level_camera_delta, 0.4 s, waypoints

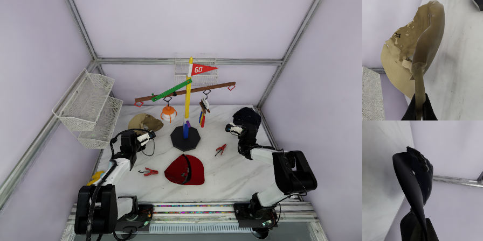R 408 738 569, 37 30 88, 9 -95 28, 4. L -231 746 493, 2 52 85, 44 76 -48, 6. Camera 885, 1 77 64, 100 -1 0

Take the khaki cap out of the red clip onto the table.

R500500500500500500496 L529526648504501499494
